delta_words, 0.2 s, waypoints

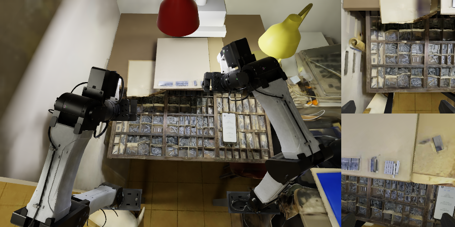R 167 554 399, -22 87 45, 98 21 8, 94. L -177 535 288, 2 88 48, 100 -1 -3, 95. Camera 865, -1 89 45, 100 1 0

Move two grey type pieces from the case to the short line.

R right 1 up 3 near 4 tipaway 1 open 1 L right 0
